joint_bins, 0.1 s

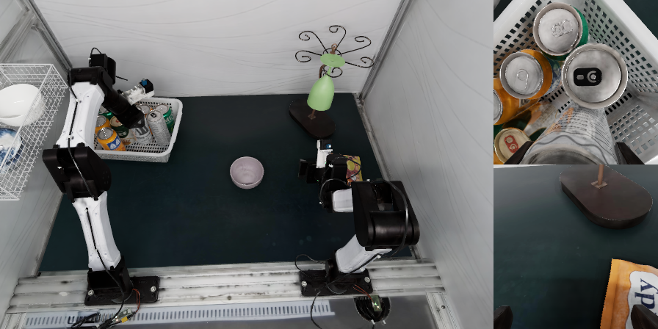R joints -2 91 23 38 -5 2, 383 -296 60, 87 8 -49, 4 -100 -8, 89. L joints 2 130 137 -78 9 51, 503 301 178, 31 -16 -94, -74 -66 -14, 61. Camera -151 -40 892, 54 -2 -84, -4 -100 0

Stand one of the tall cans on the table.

128 128 128 128 128 128 255 127 125 127 127 128 128 118
